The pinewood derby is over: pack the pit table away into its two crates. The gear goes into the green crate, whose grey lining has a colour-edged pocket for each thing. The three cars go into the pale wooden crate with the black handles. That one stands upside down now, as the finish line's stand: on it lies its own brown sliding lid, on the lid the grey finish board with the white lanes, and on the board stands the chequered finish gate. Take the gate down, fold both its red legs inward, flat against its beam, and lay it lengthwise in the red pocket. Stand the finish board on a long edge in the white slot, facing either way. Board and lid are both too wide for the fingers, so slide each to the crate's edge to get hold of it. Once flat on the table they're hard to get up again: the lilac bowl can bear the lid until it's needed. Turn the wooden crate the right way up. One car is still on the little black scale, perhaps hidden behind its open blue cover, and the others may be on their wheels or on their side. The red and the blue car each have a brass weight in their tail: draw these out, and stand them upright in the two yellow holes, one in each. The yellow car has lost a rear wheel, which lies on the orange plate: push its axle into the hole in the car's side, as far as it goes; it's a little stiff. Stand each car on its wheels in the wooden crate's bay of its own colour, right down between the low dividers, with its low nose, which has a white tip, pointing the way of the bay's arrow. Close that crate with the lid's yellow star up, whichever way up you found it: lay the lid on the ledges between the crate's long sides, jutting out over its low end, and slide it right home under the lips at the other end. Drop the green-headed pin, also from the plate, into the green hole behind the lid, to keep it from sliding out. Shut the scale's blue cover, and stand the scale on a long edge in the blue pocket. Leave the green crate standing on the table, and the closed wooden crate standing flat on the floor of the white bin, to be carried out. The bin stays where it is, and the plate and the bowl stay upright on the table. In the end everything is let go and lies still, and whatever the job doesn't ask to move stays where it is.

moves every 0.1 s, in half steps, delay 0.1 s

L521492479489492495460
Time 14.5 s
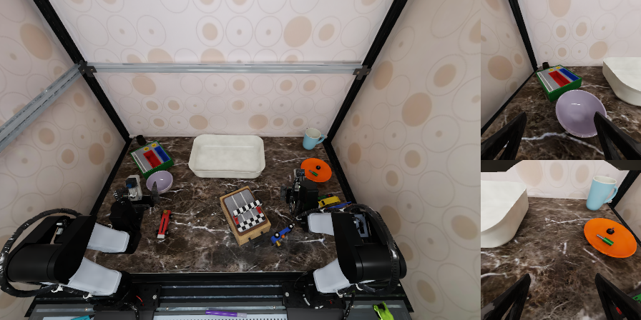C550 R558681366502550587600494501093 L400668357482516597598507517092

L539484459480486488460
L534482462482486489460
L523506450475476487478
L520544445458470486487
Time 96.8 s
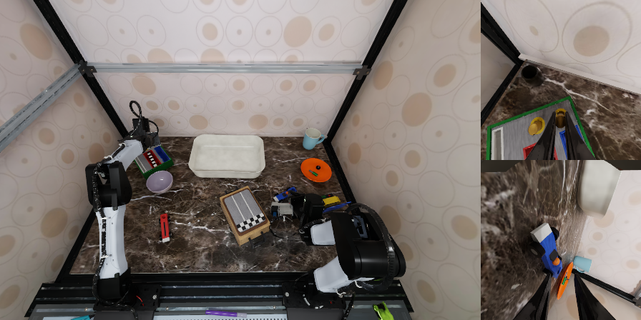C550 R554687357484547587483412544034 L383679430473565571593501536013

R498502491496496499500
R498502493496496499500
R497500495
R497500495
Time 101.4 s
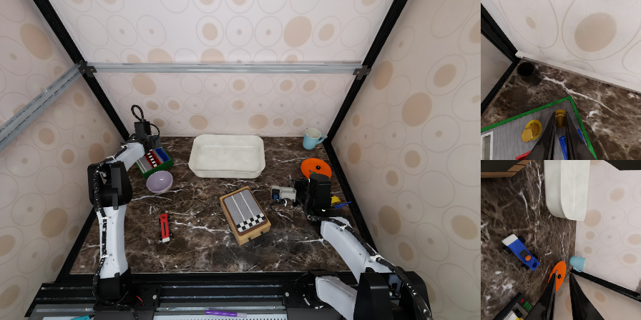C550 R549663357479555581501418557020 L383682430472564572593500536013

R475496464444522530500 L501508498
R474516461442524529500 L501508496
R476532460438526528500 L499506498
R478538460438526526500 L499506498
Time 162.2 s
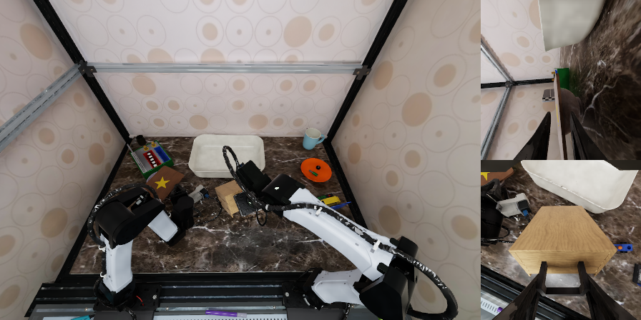C550 R505650330479588543589499545060 L431682362460517590507599485027

R497492503
R497494503
R497494503
R497494503
R497494503
R497494503
R499496502
R499496502
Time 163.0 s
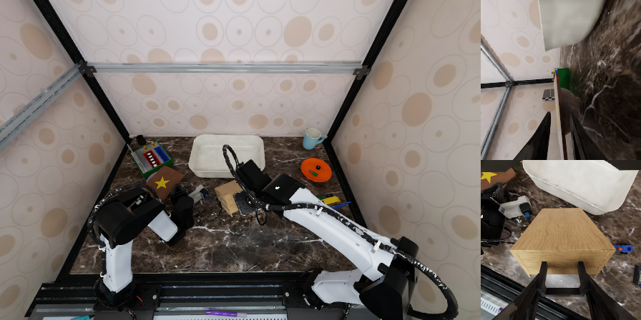C550 R504649331478587543589500545060 L431682362460517590507599485027

hold
hold
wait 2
R501502498500500500490
hold
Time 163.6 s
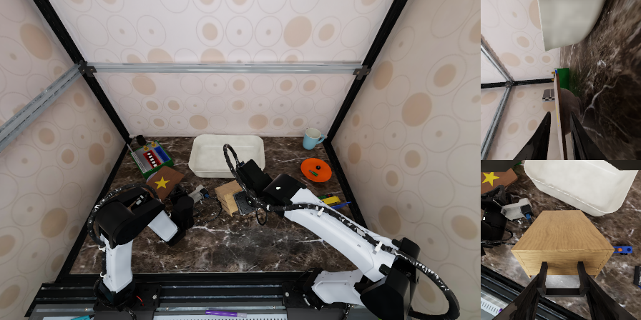C550 R504649331478587544589500545060 L431682362460517590507599485027

hold
hold
hold
L507472491497496495511
L511444482495492490511
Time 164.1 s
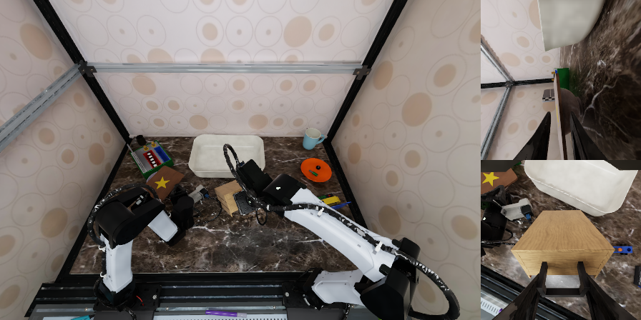C550 R504649331478587544589500545060 L431683362460518590506598483032

L513434483497490489506
R501474498500494494490 L499436483498482479500
R499444496501488488490 L482460482490474476500
R499438496501488488490 L474482480487476482500
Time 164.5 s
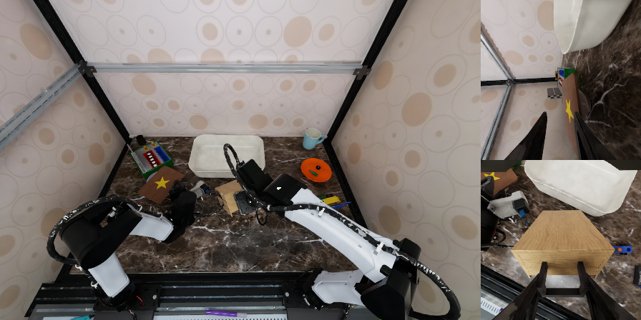C550 R504647331477587544589500545060 L433673360459521589514598483038

R497454495502480478490 L472476475486472475500
R503488488500472463490 L465478471483468472500
R509508484498464449490 L461470468483464466500
R511508484499462446490 L460468464483462464500
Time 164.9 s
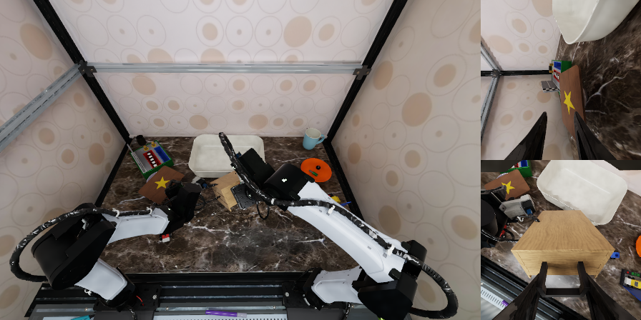C550 R502637330477586546584494553060 L431669358453533582528593478038

R512502487500460448490 L456478458481462463500
R513496489502460449490 L455488454477462462500
R513498489505460447490 L457492452477464462500
R516502488503460445490 L459488453480464461500
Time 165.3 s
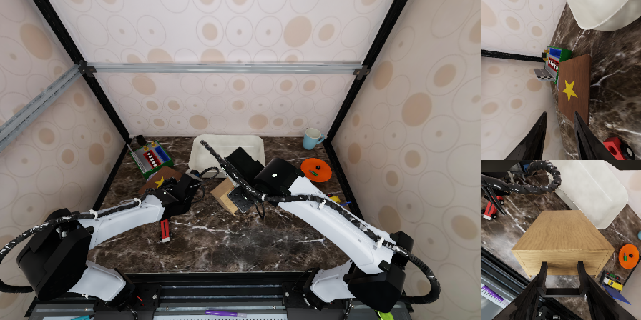C550 R501634328485589544568477570060 L426665354447551568550583477038

R516506486503460445490 L461486454480464461500
R518506488506460443490 L463484454480464459500
R520506489508460444490 L467486455482464460500
R521506491510460445490 L469486454482464460500
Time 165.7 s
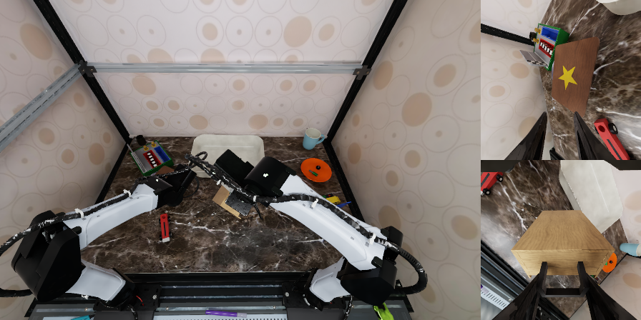C550 R500634326491589545550465579060 L422664350447564555566572479038

R521506493512460445490 L471488454482464460500
R521506493514460444490 L471488454482464460500
R520506495514460444490 L473490455482464460500
R520506495513460441490 L475490456482466460500
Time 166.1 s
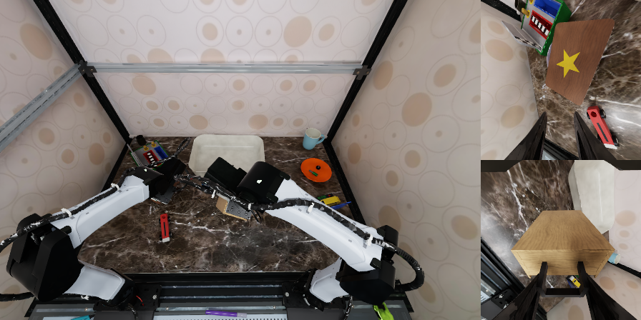C550 R500633323496587549526454585060 L417663345452578540581557487038

R523510498511462439490 L477492456482466460500
R523512498512464437490 L479494457482466460500
R525510499512464437490 L481496457482466460500
R525508499512464435490 L485498458485468458500
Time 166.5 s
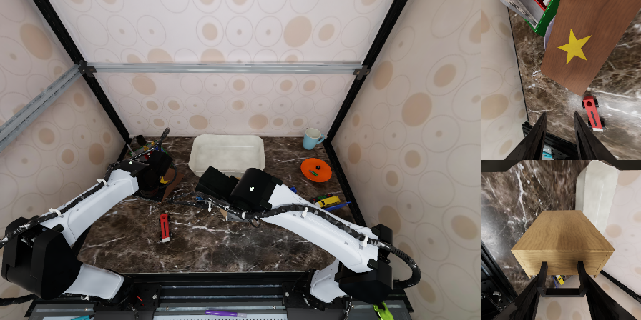C550 R499633321500585553501447585060 L412665341462589525592540498038

R527508499512464435490 L485502458485468458500
R527510499513464433490 L487506459485468458500
R529512500513462431490 L489510459482468460500
R530514498514462429490 L491516460482468460500
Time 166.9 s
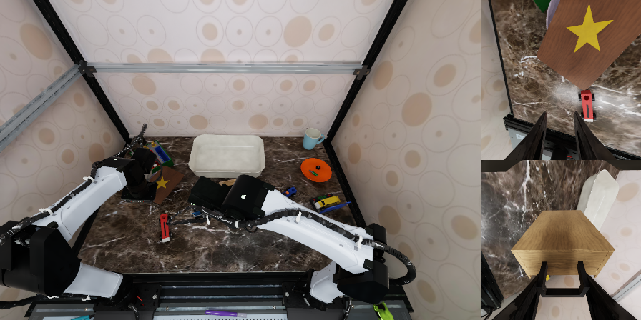C550 R498633320504581558476444580060 L408667337477596513597522512038

R534518499515462427490 L491522460482470460500
R533520501513464427490 L491530458480470459500
R533520501513464425490 L498526462482480468500
R532520503513464425490 L509518469485490479500
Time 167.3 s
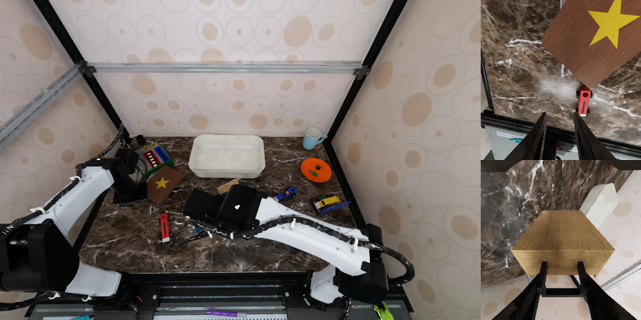C550 R497634318507578562452448570060 L404670334493600506596505527038

R532522503514462423490 L515508477489496488500
R532522503512462422490 L512506479490498493500
R532530505512468429490 L508506479489498495500
R529536508512474435490 L506506479489498495500
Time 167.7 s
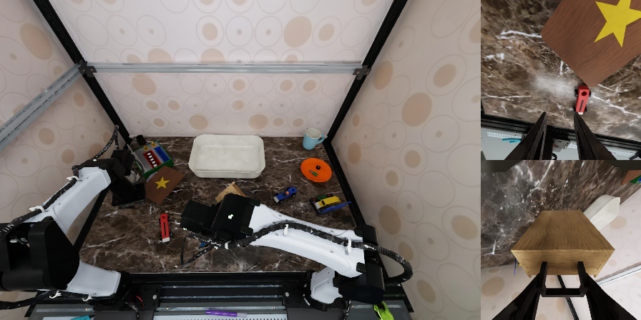C550 R498638316510575566429459557060 L404671333498600505595500530038

R531538509513478441490 L505506481490498497500
R530532511512484449490 L502504484492498498500
R530524513514490458490 L501502490
R529518515513494462490 L499500496
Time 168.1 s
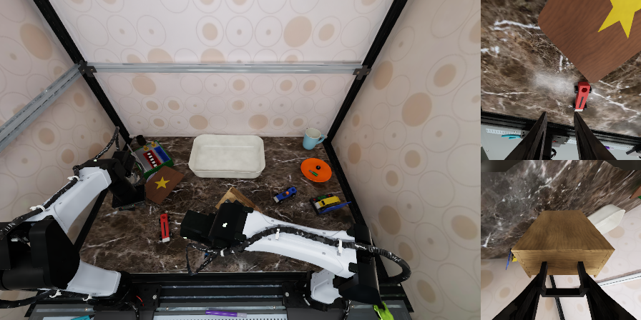C550 R498643315512573567421466552060 L405671331500600501595500531038

R532516513514496465490
R532516511512496464490
R534520512512496464490
R535520508510498463490
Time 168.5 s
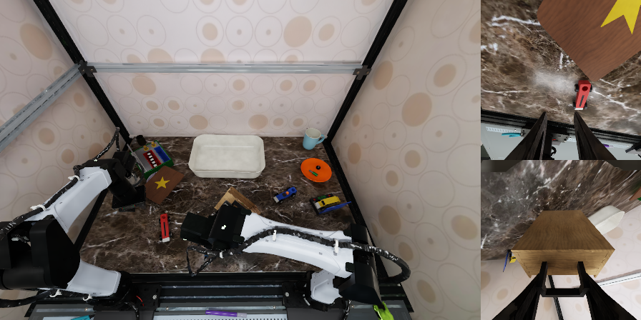C550 R497645316512572568421465550060 L405671330500600500595500531038

R538518507508498465490
R538514505506498464490
R538514505504498464490
R538514505504498464490
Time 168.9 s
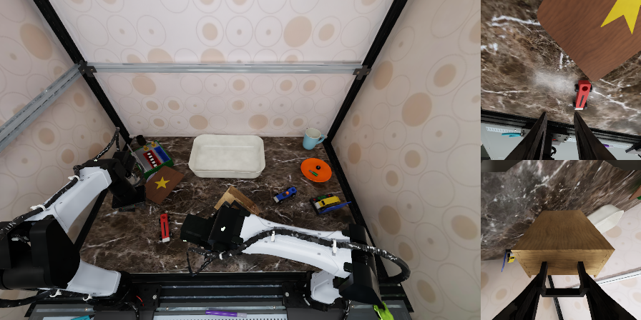C550 R497646316512570570420465549060 L405671330500600500595500531038

R539514503504498464490
R537512502504498466490
R535510502502498470490
R531506501499500475490
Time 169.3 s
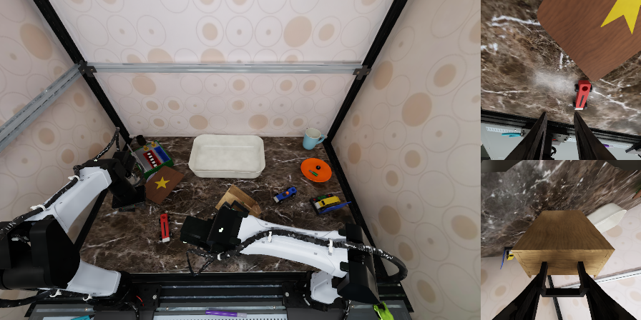C550 R498647317515567572418468548060 L405671330500600500595500531038

R526504497497500480490
R520502495496500484490
R518500495497500489490
R514498496496500493490
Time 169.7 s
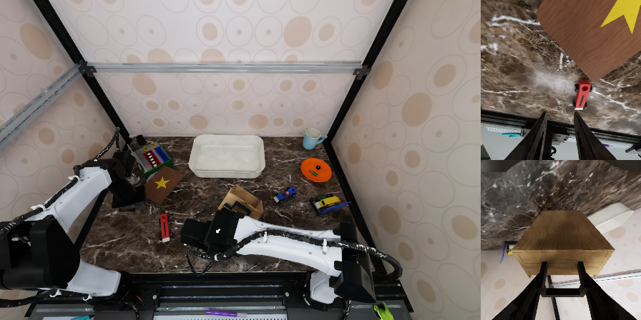C550 R500648317520566572416474547060 L405671330500600500595500531038

R509498496
hold
R496498499
R494498500
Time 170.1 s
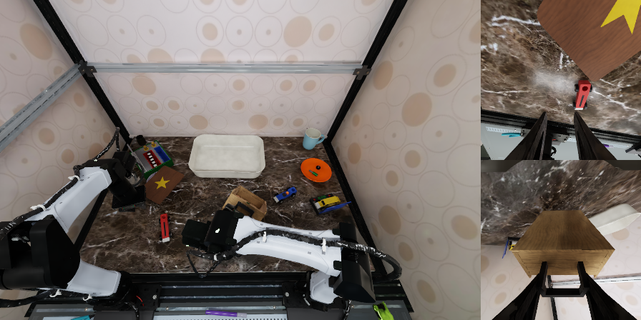C550 R502648317522566571415477548060 L405671330500600500595500531038

R496498501
R496498501
R496498501
R496498501
R496498499
R496498499
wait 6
R496498499499500502508
hold
hold
hold
hold
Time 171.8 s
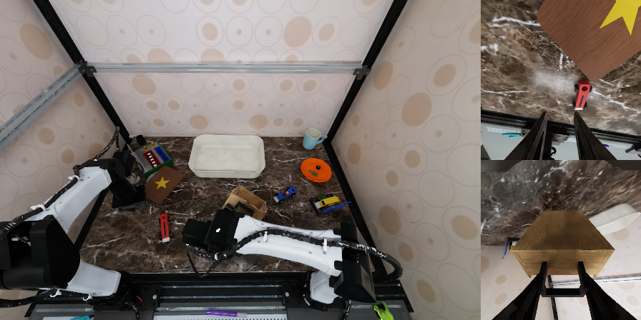C550 R501648317522567571415477548060 L405671330500600500595500531038

R487514488486498506500
R473530478470498510500
R454546464458498515500
R440562454448500516500
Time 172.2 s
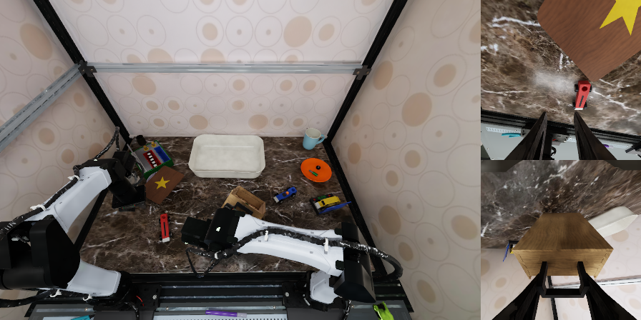C550 R499648315518573566417476550060 L405671330500600500595500531038

R428580452446506514500
R421594455445510511500
R440584462456510508500
R446588472459518507500
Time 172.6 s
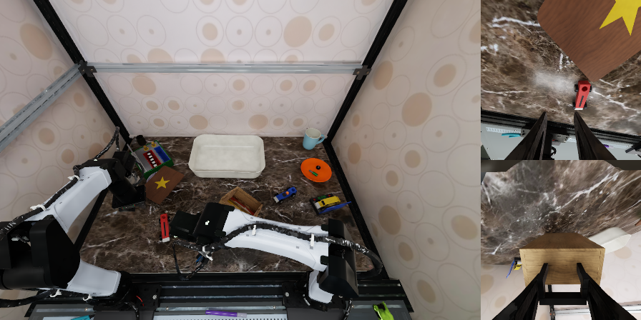C550 R490654311513585551419479555060 L405671330500600500595500531038

R445592480460524507500
R454586485463522504500
R456592494466526503500
R458592501466530503500
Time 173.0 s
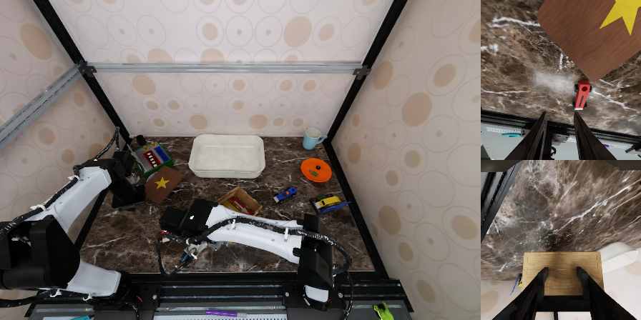C550 R480662309510592537425482564060 L405671330500600500595500531038

R468580503471528500500
R471588508469532499500
R473588513468534501500
R474588520468536503500
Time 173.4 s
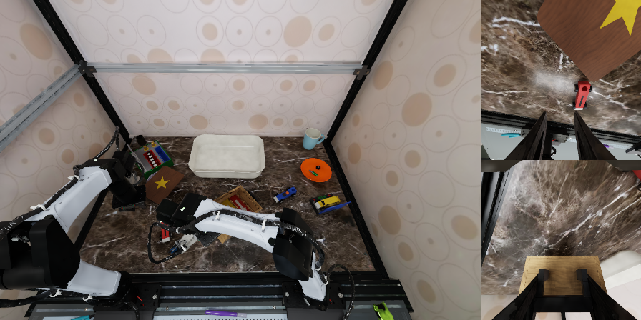C550 R472670313509596527435485574060 L405671330500600500595500531038

R480588519468536501500
R493570504475526499500
R496562501478524498500
R500558500478522498500
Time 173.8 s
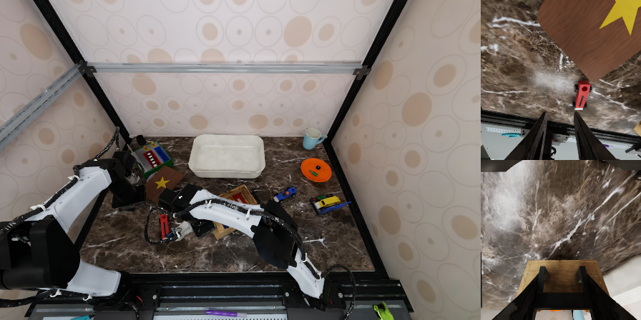C550 R467677319507598518447488584060 L405671330500600500595500531038

R497562503478522498500
R502558494478518498500
R505554491478516496500
R505550489478514496500
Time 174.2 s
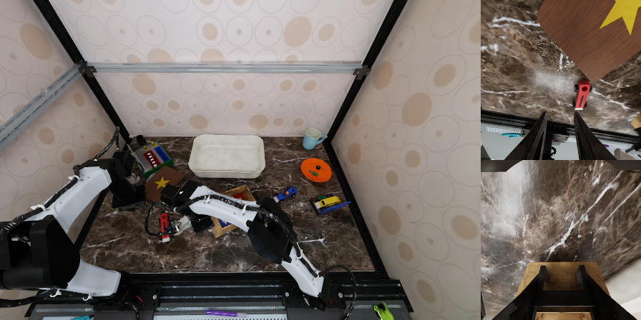C550 R466680322506599515454489588060 L405671330500600500595500531038

R504552493478516496500
R505552491478516496500
R507552490481516495500
R507550490480514496500
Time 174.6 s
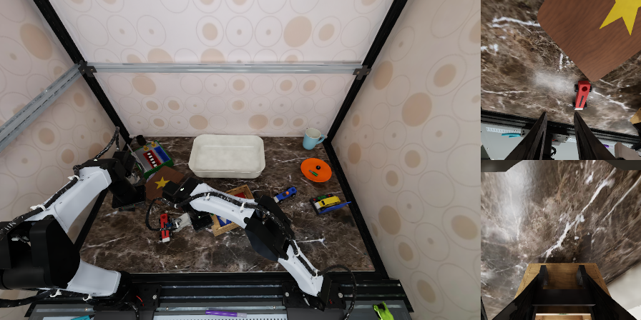C550 R465682324505599513458491590060 L405671330500600500595500531038

R506548487480514496500
R506544485481512495500
R507542481483510495500
R509538477483506493500
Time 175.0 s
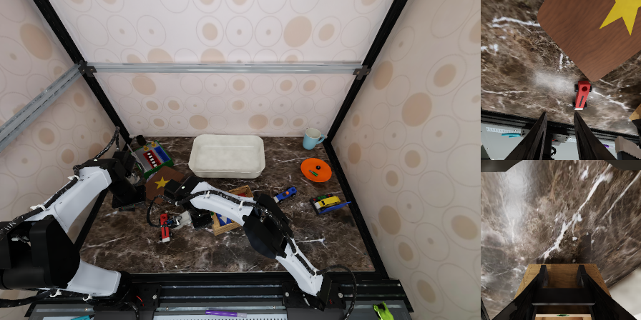C550 R465684326505599511461492592060 L405671330500600500595500531038

R509538476483506493500
R509538476483506493500
R509538476483506493500
R509534477485504496500
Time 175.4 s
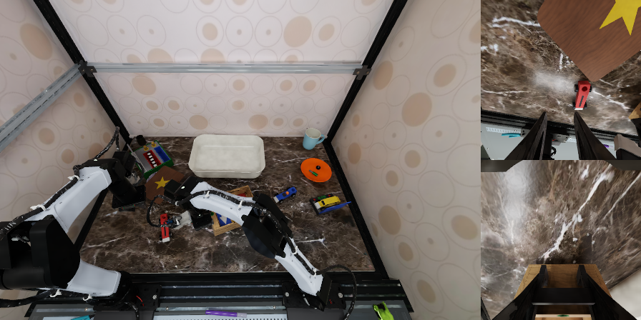C550 R465685326505599510462493592060 L405671330500600500595500531038

R507522483488504497500
R508510488492502498500
R506504493
R507504498
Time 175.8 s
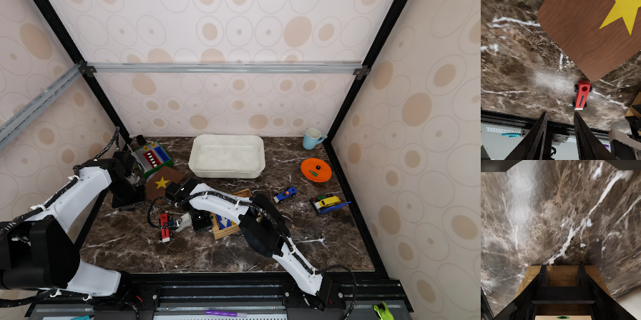C550 R465688323506600504464498593060 L405671330500600500595500531038

R506504500
R506502500
R504500501
R503500503
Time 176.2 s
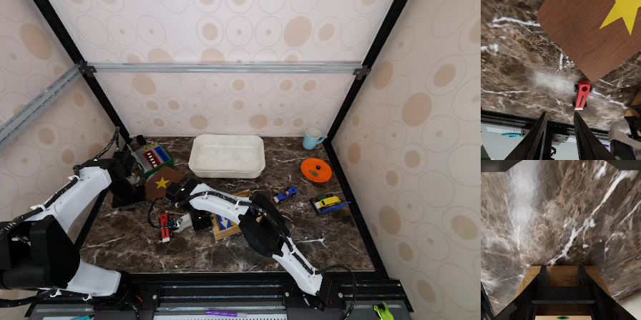C550 R465689323506600503464500593060 L405671330500600500595500531038

hold
R503500503
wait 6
R502498501500500500518
R502498501500500500518
R499498502500500500511
R496498501
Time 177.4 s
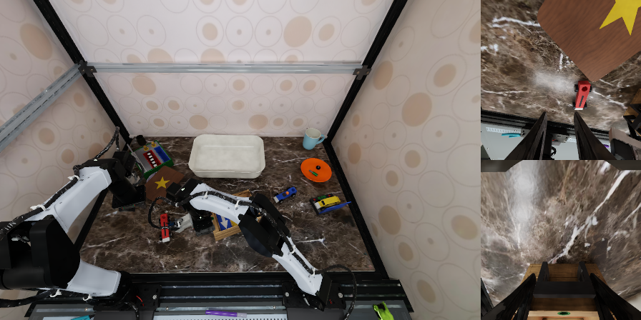C550 R466689323508600503464500593077 L405671330500600500595500531038

R494500500
R493498502
R490478499
R487456496
R487440494
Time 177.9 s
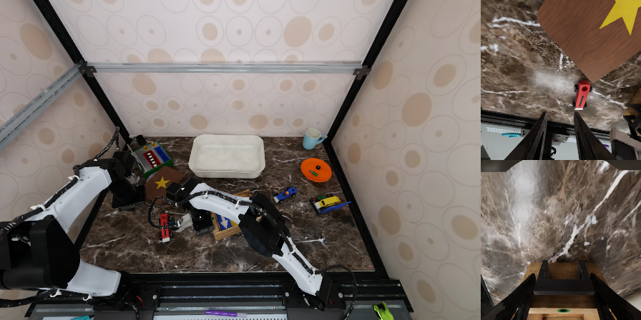C550 R465687323507600503464500593077 L405671330500600500595500531038

R492436491
R501438513503510505460
R505438535506522514460
R508434552510530522479
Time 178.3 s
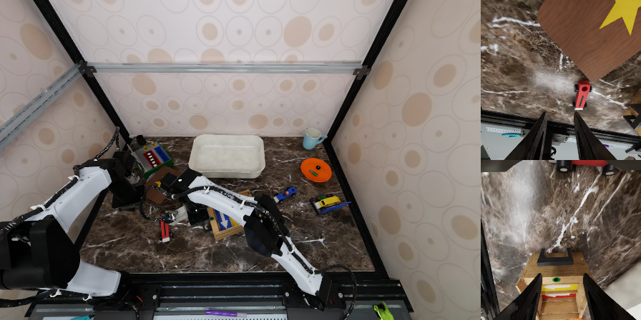C550 R463677325503600505466496594049 L405671330500600500595500531038

R504416568516536530500
R493392575522538540500
R481374574527538545500
R477370573528538548500
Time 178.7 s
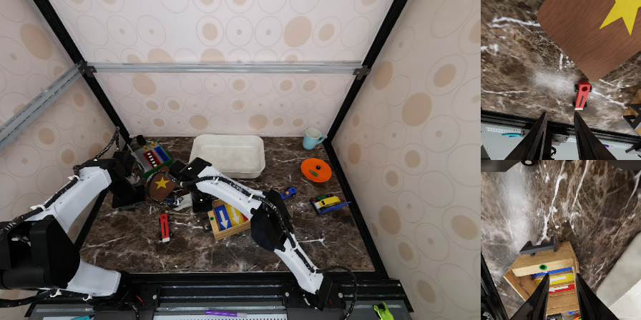C550 R466671334497600509483491598038 L405671330500600500595500531038

R479374575526540547500
R487386573523542544500
R492392573521544541500
R505404564516546538500
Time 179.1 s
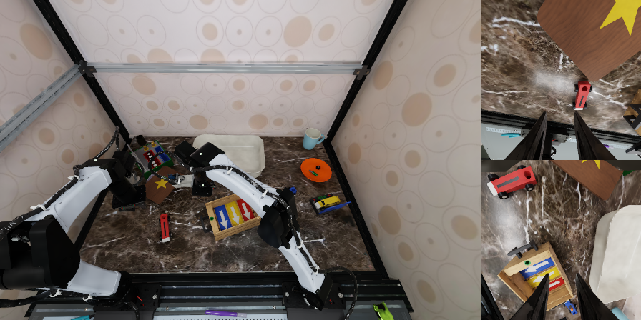C550 R465657347483596522507479598038 L405671330500600500595500531038

R511414555513550535500
R523430544506552531500
R529438537502554528500
R535442531501554527500
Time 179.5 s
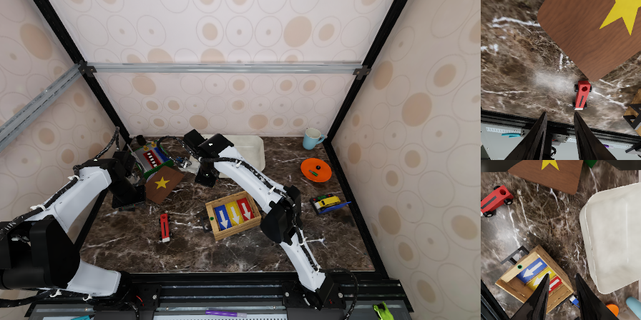C550 R469654353481595526529480594038 L405671330500600500595500531038

R538444526499554525500
R545452519496554522500
R546462515494554521500
R549476510493554519500
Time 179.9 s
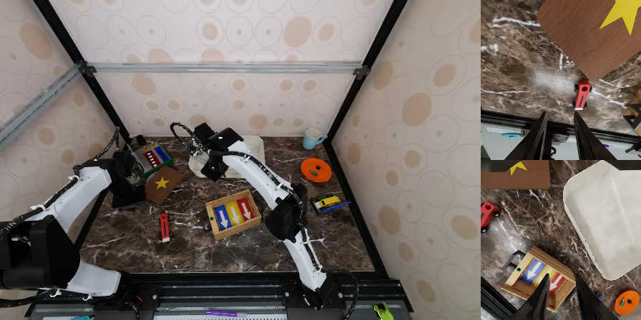C550 R476651358483595527554486583038 L405671330500600500595500531038

R550482506491554516500
R548480507493554517500
R546480507493554517500
R548484505494554515500
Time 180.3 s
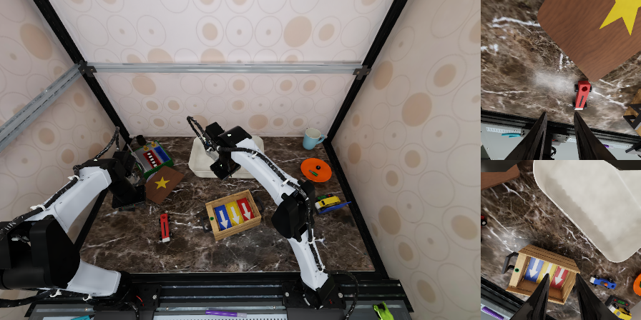C550 R485654359489597523574492567038 L405671330500600500595500531038

R549486504492552514500
R549488502492552512500
R549488502492552512500
R550490500491554510500
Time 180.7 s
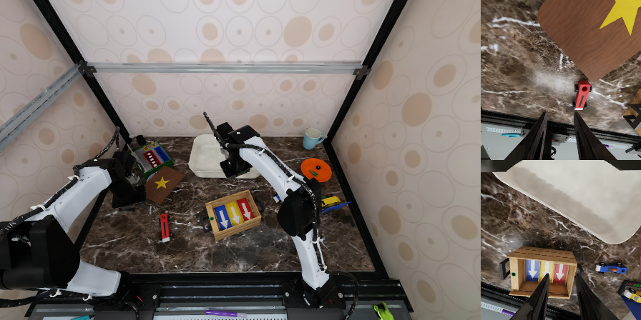C550 R495658360494598518589497546038 L405671330500600500595500531038

R551492498491554508500
R551494498491554508500
R554500494490552505500
R553498496490552505500
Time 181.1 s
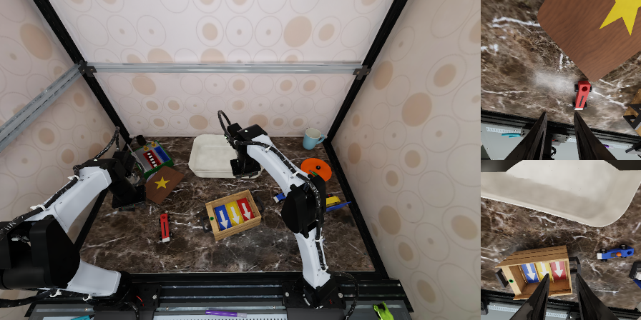C550 R504661361499599511598498521038 L405671330500600500595500531038

R553498496492552506500
R551500496494554507500
R552504494495554505500
R551500498498554506500
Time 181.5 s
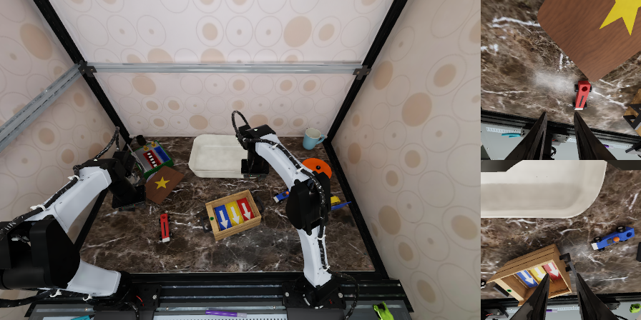C550 R514666361503600503600497495038 L405671330500600500595500531038

R552498500502556507500
R551498502504556507500
R550500506508556509500
R547502509510556509500
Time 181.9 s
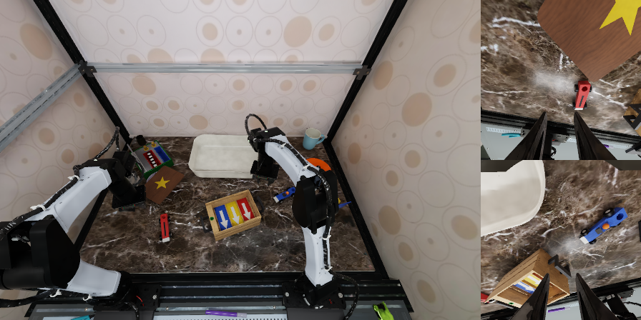C550 R526671360505600496593494465038 L405671330500600500595500531038

R547504511510556507500
R549504512512556508500
R549506512512554508500
R551508510515554506500
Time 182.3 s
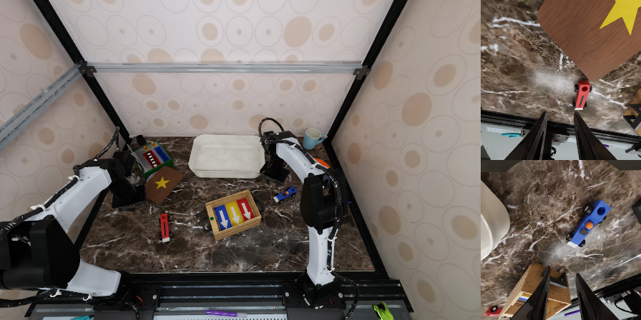C550 R535675360504600494582493444038 L405671330500600500595500531038

R551508512515556506500
R551510512517554507500
R548508516517552507500
R533500516515540504500
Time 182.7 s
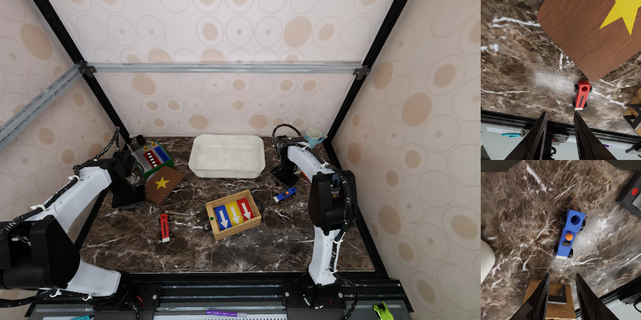C550 R545680359503600494564493423038 L405671330500600500595500531038

R516502517515528504500
R506506516515518504500
R503510511513514504500
R503506511513512504500
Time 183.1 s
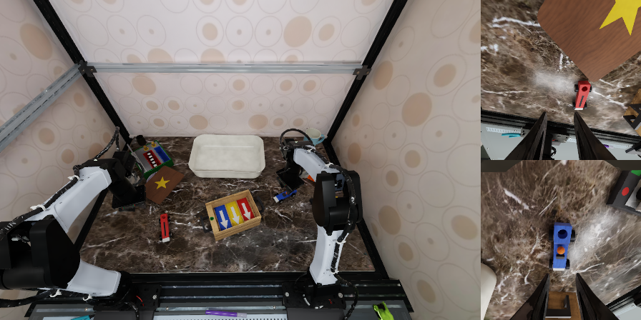C550 R550684360502600495553495415038 L405671330500600500595500531038

R502500513513510504500
R502498513512510503500
R502498513512508503500
R503500511512508503500
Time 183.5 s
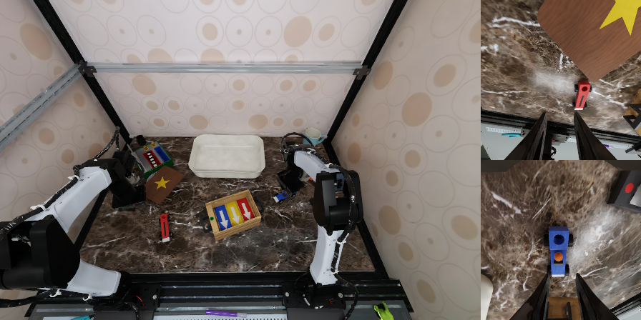C550 R551687359502600496549495413038 L405671330500600500595500531038

R502502509509508505500
R499496510509506505500
R497492512509504505500
R495490509508502502500
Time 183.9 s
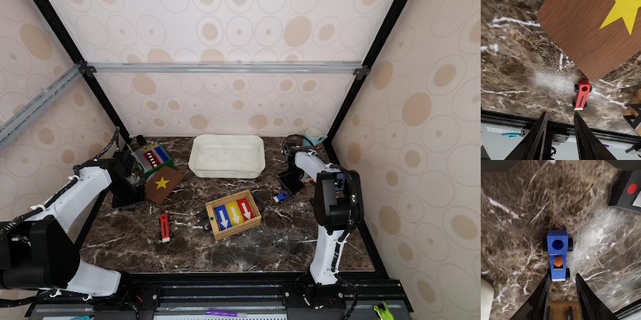C550 R552688360502600497547496412038 L405671330500600500595500531038

R496490507508502502500
R496490505508502502500
R496490505508502502500
R496490505506502502500
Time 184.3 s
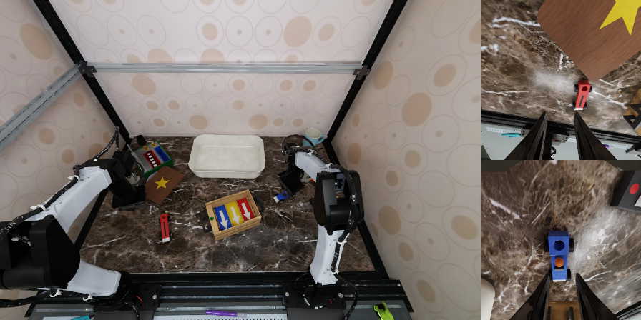C550 R552689360502600497547497412038 L405671330500600500595500531038

R496488507506502502500
R496488505
R497492503
R499496502
